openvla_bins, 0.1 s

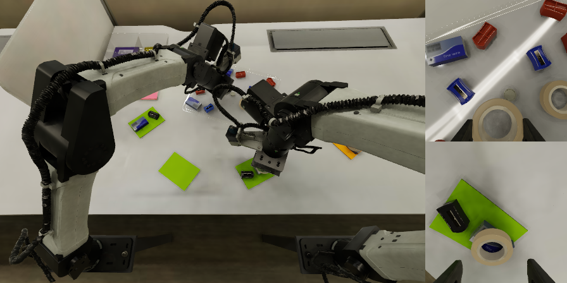R 142 47 503, 2 41 91, 39 -84 37, 60. L 37 -183 620, 44 -4 90, 72 62 -32, 46. Camera 541, -3 -42 -91

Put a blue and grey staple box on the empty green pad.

126 125 127 129 127 129 164 122 131 126 127 127 128 96
